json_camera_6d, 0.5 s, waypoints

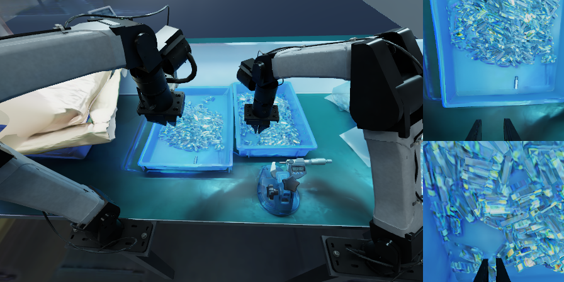R 155 -36 673, 5 61 79, 99 6 -10, 9. L -111 -51 535, 5 44 90, 100 5 -8, 23. Camera 542, -4 -65 -76
{"right": {"position": [0.155, -0.036, 0.673], "rotation": [0.107, -0.792, 0.601, 0.993, 0.057, -0.101], "gripper": 0.009}, "left": {"position": [-0.111, -0.051, 0.535], "rotation": [0.085, -0.898, 0.432, 0.995, 0.054, -0.082], "gripper": 0.023}}

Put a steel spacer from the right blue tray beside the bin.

{"right": {"position": [0.276, -0.075, 0.577], "rotation": [0.052, -0.838, 0.543, 0.999, 0.039, -0.037], "gripper": 0.000}, "left": {"position": [-0.111, -0.051, 0.535], "rotation": [0.084, -0.898, 0.432, 0.995, 0.054, -0.082], "gripper": 0.024}}
